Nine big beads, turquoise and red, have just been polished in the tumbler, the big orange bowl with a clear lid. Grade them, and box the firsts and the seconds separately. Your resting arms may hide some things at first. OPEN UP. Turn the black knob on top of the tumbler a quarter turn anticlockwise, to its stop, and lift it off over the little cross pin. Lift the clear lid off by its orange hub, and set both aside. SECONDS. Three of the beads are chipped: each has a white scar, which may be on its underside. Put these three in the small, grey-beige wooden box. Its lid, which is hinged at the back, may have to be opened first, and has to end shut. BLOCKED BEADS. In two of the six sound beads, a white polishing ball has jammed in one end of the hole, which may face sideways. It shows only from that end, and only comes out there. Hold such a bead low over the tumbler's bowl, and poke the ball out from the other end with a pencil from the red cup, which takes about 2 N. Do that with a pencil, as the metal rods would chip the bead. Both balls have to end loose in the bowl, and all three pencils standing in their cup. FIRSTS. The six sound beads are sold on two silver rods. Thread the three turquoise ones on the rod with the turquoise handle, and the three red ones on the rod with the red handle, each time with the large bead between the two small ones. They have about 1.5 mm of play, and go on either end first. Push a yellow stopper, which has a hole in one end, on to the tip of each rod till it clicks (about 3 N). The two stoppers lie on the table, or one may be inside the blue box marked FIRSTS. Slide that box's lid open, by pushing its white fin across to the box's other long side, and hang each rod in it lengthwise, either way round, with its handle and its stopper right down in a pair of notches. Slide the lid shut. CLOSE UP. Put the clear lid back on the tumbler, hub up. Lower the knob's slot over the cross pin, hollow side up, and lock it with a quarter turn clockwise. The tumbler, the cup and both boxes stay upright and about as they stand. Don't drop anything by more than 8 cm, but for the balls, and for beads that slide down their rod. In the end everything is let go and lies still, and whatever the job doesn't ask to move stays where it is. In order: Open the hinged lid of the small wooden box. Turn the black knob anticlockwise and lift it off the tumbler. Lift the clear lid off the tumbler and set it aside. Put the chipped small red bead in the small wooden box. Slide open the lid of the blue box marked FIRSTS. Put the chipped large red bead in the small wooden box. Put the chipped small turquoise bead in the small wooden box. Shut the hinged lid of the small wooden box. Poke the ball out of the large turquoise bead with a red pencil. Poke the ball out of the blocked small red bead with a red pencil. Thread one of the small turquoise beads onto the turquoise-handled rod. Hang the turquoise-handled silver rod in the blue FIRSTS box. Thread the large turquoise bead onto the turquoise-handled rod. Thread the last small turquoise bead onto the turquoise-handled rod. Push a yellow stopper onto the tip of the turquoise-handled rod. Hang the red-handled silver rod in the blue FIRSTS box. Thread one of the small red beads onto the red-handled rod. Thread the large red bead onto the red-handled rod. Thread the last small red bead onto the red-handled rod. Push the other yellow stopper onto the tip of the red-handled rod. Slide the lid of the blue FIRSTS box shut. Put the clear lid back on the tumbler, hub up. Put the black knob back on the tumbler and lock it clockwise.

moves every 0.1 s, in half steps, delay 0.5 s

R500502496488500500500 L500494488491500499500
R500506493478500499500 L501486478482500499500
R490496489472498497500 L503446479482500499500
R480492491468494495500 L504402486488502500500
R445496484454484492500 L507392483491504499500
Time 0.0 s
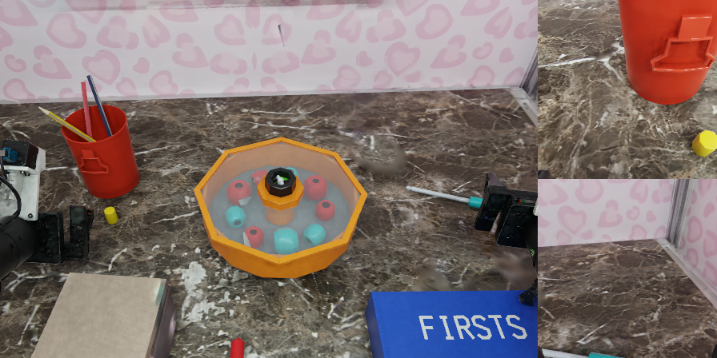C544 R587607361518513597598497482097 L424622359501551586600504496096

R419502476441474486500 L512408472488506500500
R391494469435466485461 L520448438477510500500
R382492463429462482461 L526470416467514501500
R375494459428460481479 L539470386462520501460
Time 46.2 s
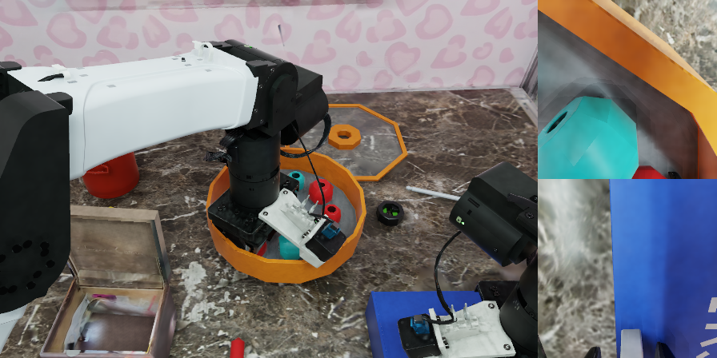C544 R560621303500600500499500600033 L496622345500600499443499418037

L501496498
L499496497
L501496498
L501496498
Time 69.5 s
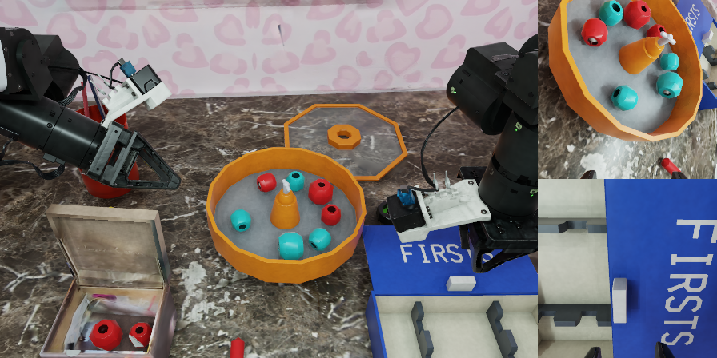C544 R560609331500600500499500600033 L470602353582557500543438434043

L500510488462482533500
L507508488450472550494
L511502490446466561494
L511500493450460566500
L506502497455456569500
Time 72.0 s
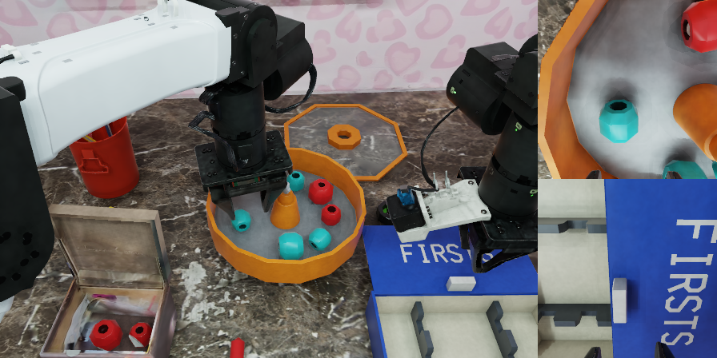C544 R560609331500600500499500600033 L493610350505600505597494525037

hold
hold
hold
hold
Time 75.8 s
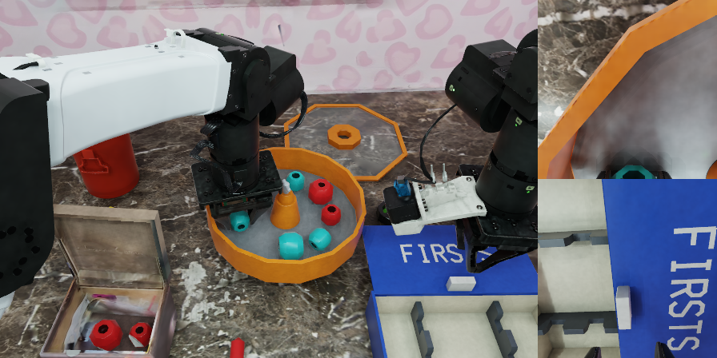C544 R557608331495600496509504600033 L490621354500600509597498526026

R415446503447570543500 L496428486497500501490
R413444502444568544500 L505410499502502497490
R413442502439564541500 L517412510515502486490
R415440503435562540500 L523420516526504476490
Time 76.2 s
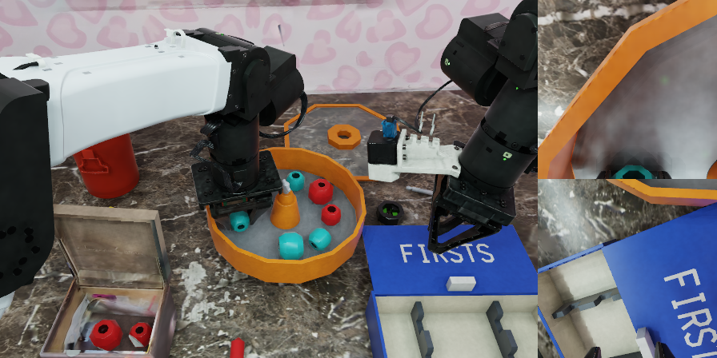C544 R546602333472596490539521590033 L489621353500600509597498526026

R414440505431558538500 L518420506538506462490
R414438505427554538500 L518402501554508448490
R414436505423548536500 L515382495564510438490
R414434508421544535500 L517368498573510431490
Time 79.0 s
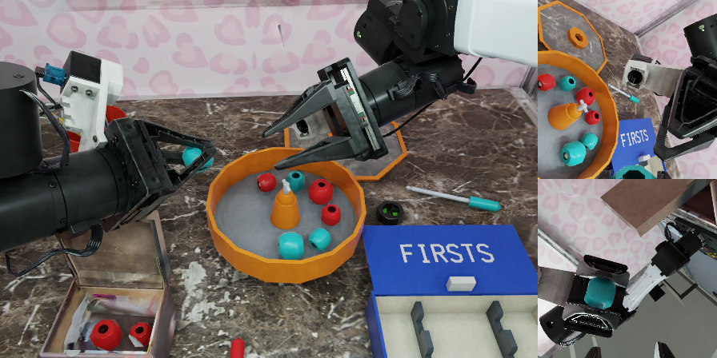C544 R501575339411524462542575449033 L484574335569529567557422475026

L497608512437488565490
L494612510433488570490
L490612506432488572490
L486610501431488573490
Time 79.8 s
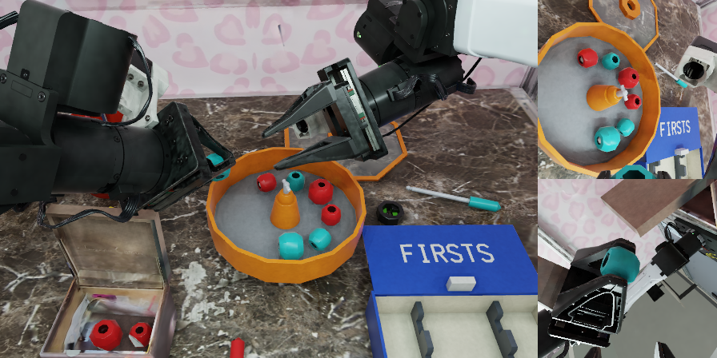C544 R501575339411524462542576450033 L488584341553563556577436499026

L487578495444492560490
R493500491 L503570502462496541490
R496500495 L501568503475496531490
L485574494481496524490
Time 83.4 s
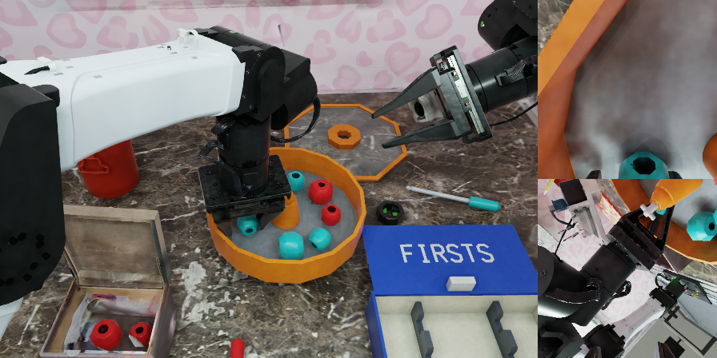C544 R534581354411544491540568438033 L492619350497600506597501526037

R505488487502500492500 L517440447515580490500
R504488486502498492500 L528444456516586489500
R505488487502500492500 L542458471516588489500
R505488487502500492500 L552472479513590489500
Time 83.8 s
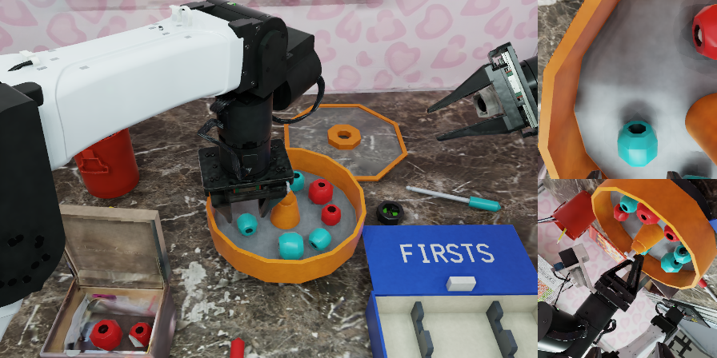C544 R550583360416553505537565433033 L492612349498600507598501519037

R504488486501500494500 L562482492512590488500
R503488488 L572484500512590488500
R502492492 L584492515512588488500
R502498497 L597502529511586490500
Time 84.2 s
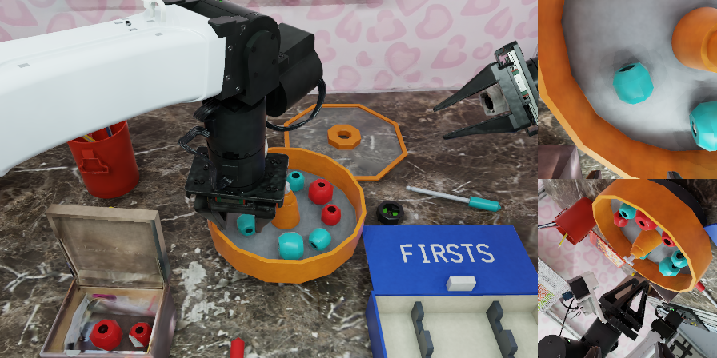C544 R551583361416554506537565433033 L492607340500600509599501483037

L599510537509570489500
L592514537508554491500
L565502524506536490500
L542490511504522489500
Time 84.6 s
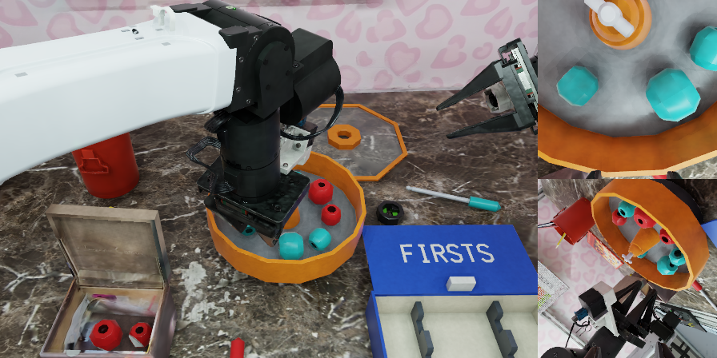C544 R552581359417556507538565434033 L498607338504599510583502445037

L525482501502514489500
L522480501502508489500
L522480501502506489500
L522480501503504488500
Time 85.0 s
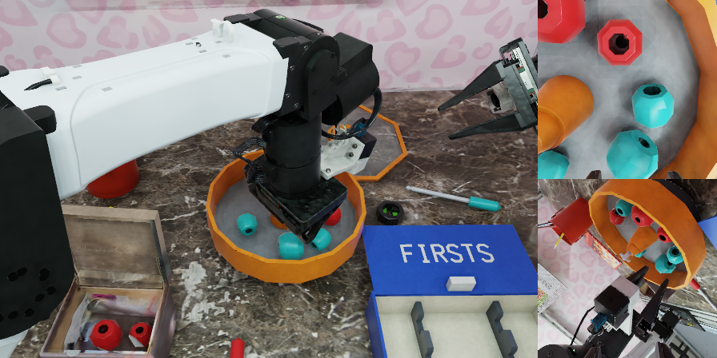C544 R552581359418557506539564434033 L509611344508599510562503422037

L520486502502504489500
L515490502501502494500
L511490502
L508492502
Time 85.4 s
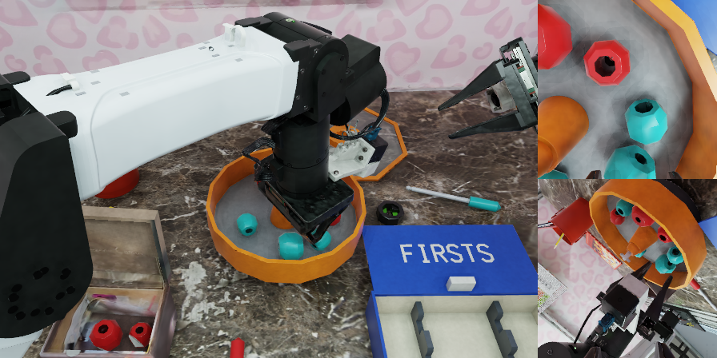C544 R552581359418557506539564434033 L511611344510599510557503418037

hold
hold
hold
hold
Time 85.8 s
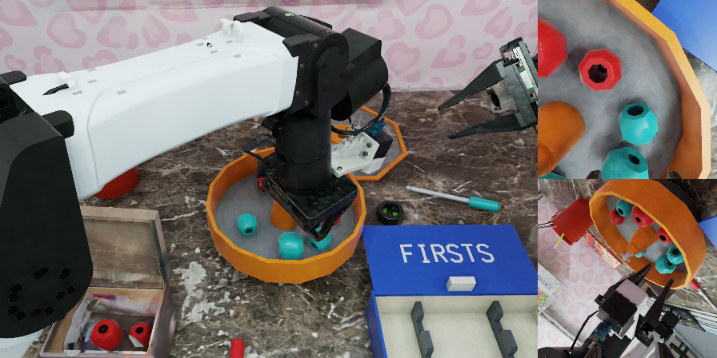C544 R552581359418557506539564434033 L513610344513599510556501417037

L497504501492480498500
L496504500484460495500
L497502501479444492500
L499504502475434492500
L494508506476442493500
L494508510482452494500
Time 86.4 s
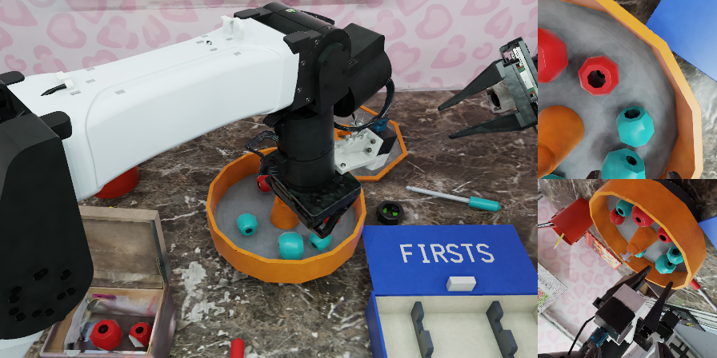C544 R552581359418557506539564434033 L514609344514599510556501417037

L490508506487470499500
L492506502490482501500
L491506499493490500500
L489508498494492503500
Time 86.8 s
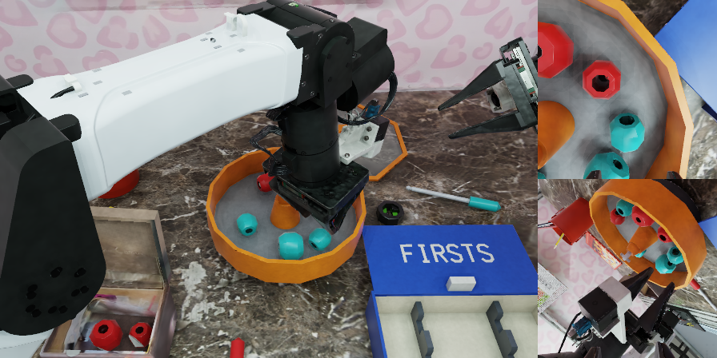C544 R552581359418557506539564434033 L516608345517598507573492432037

L488510500494494503500
L488510500495494504500
L490508501496496502500
L493504500
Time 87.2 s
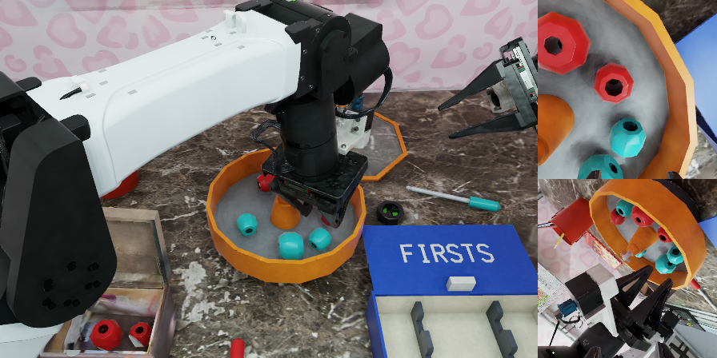C544 R552581359418557506539564434033 L516608346519598505581488443037

L496504500
L498504499
L499502497
hold
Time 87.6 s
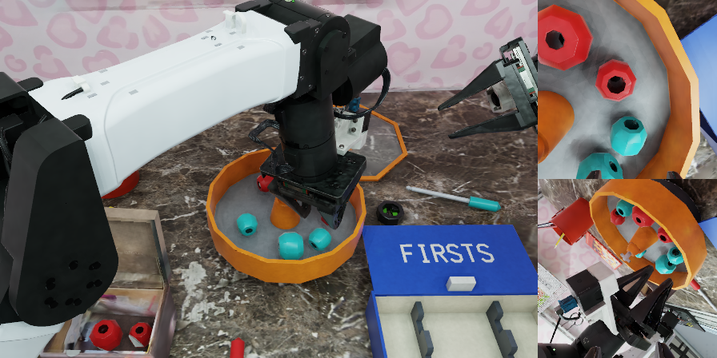C544 R552581359418557506539564434033 L516609346518598504582487445037

hold
hold
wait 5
L503516502500508500500
L507530504503516499500
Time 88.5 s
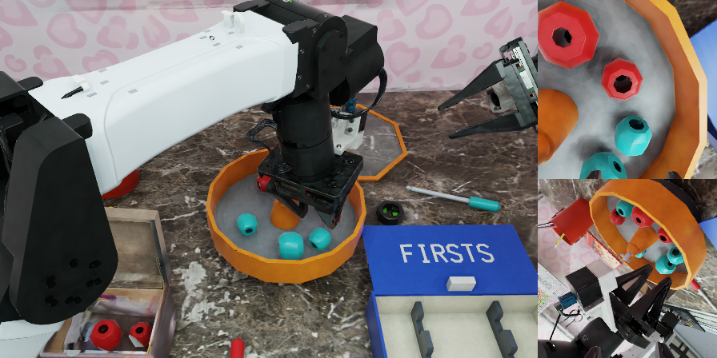C544 R552581359418557506539564434033 L515609346518598504583487446037

L509528505503516499500
L512528507504516498500
L516520509505514496500
L514524508505512496500
L510520506504510498500
L512520507504508498500
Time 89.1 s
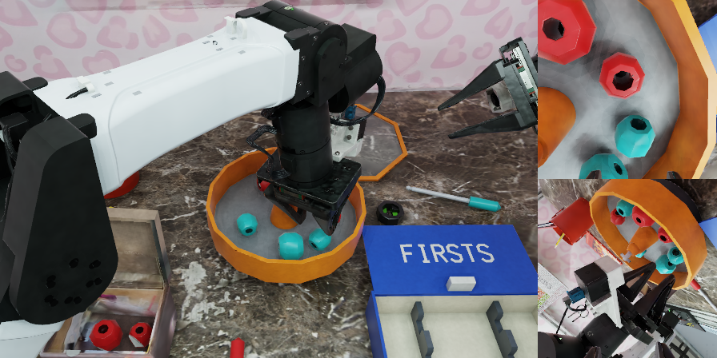C544 R552581359418557506539564434033 L514612345516599501582487444037

L514516508505506496500
L515518506504504498500
L513522505
L513518505
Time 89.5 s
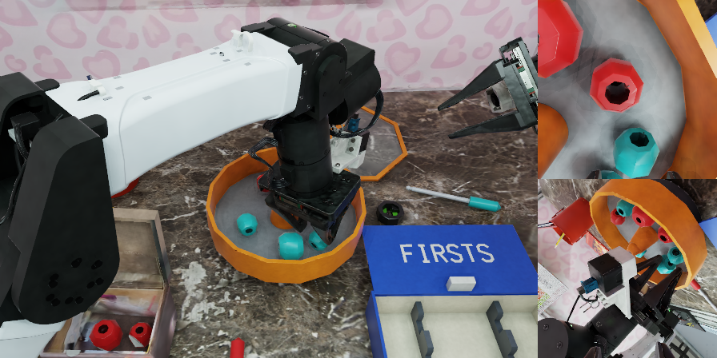C544 R552581359418557506539564434033 L515616345516599501579487440037

L511514504
L510508503
L510504503
L510504503
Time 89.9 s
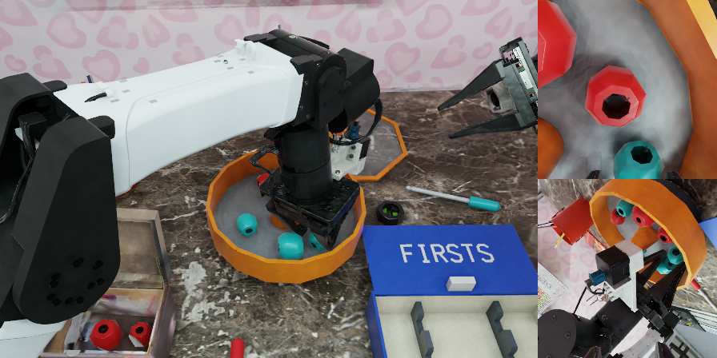C544 R552581359418557506539564434033 L515618345517599501578487439037

L511504502
L509504501
L506502501
hold
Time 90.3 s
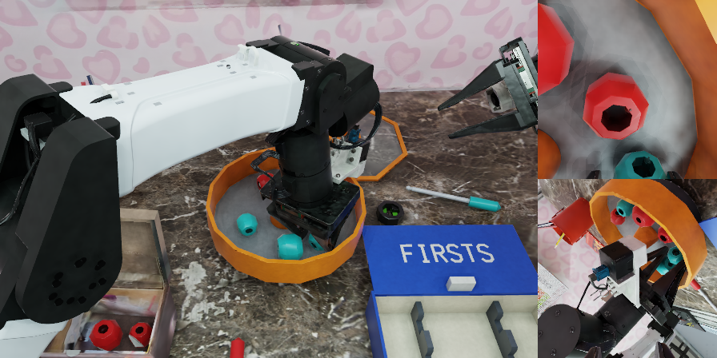C544 R552581359418557506539564434033 L515620346517599501578487439037

hold
hold
hold
R479480497493500517500 L499498502500500500478
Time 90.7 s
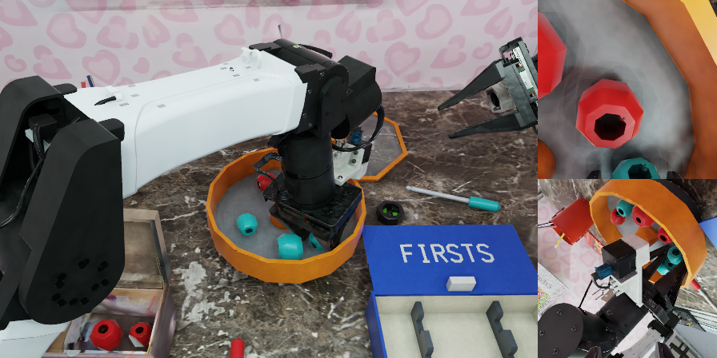C544 R552581359418557506539564434033 L516620346517599501578487438037

R457462494485502533500 L499498502500500500478
R441448491474502548500 L499498502500500500487
R429440486468502555500 L499498502500500500487
R435450485469502549500 L497498498500500500487
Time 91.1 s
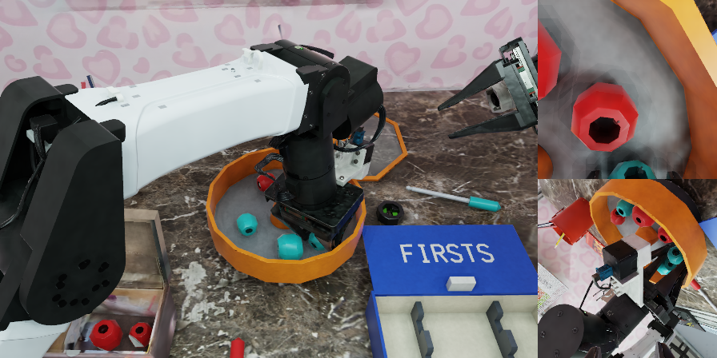C544 R552581359418557506539564434033 L517620346517598501577487438037

R445458484471502541500 L493500496497500501490
R466478487480502526500 L484478491495500504490
R482490487487500511500 L478456487493500508490
R493494489493500505500 L482430492496500502490
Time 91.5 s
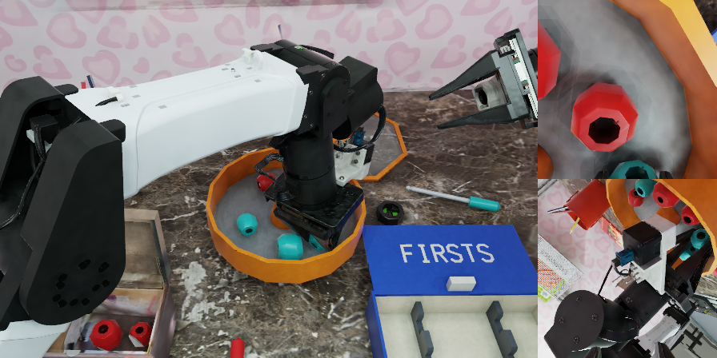C544 R547577359411545504530566431033 L517620346517598501577487438028

R495496488 L489414498499500497490
R495496488 L505418512506504485490
R495496488 L518424525513506473490
R495496488 L530424536522510455490
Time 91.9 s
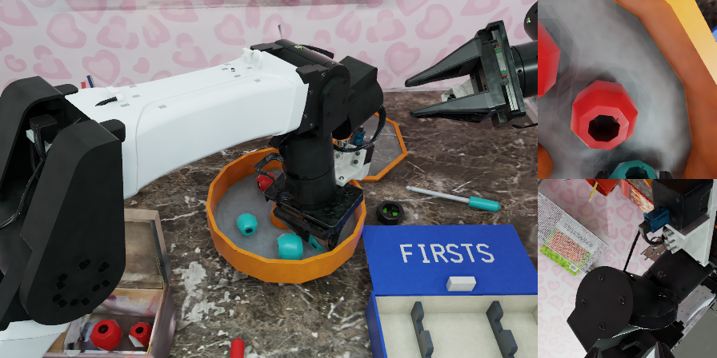C544 R539572358404529500518562424033 L516620345517599501577487437028

R495496488 L540402547532514438490
R497496489 L541366552543518423490
R496498491 L547334558552518412490
R498496492 L546330557553518410490
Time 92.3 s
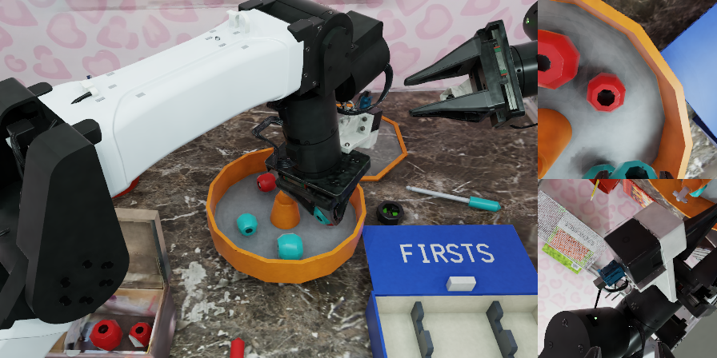C544 R539572358404528500518562424033 L518608347521598504576486436028

R499496495 L542338550551520414490
R500494496 L529374538539516433490
R499494497 L514404527530512448490
R501496498 L509422512523508465490
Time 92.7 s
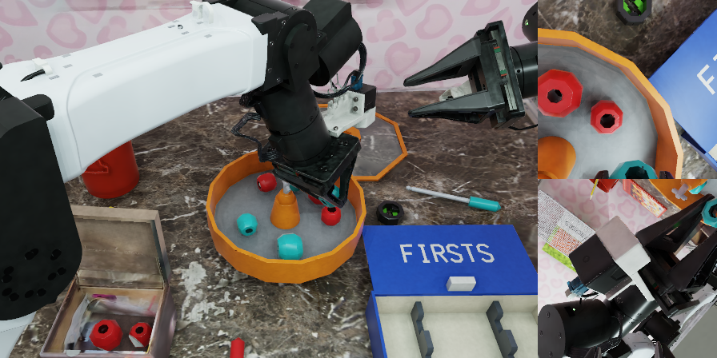C544 R539572358404527500517561423033 L519603352542590510569476432028

L508430502518506473490
L508432498517506480490
L506434497515504483490
L503438495513504486490
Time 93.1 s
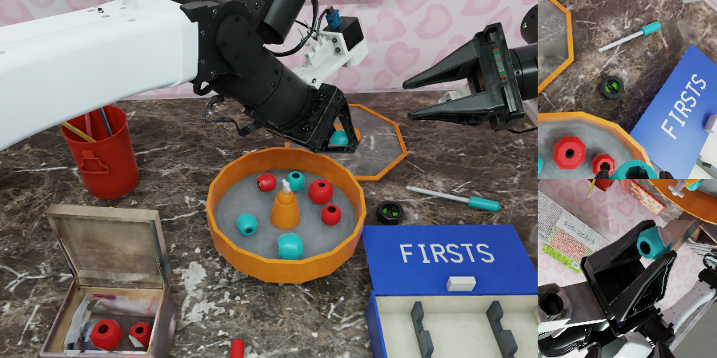C544 R539572357404527499517560422033 L522589359569569521556467424028

L501442494511502485490
L500448496510502487490
L499464497507500492490
L501488503
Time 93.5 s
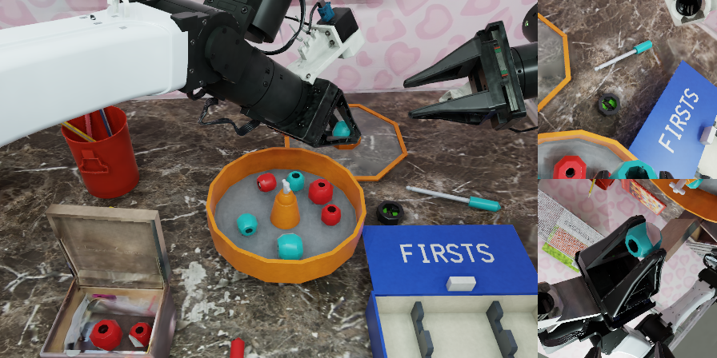C544 R539572357404527500517560422033 L523587361574563522552466422028

L500508504
L501512503
L499512502
L499512502
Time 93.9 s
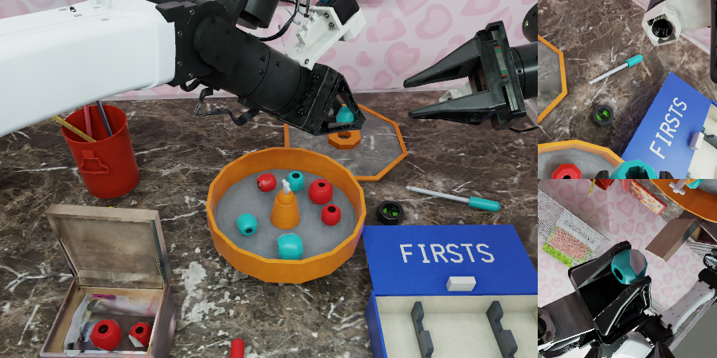C544 R539572357404527500517560422033 L524580360578558524549467419028

L501512503
L501512503
L499510502
L499510502
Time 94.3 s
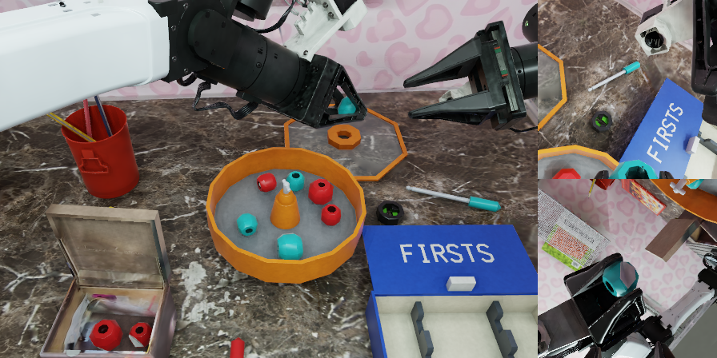C544 R539572357404527500517560422033 L524578360579556525549467419028

L499510502
L499510502
L499510502
L499506502
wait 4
L481502482503506506490
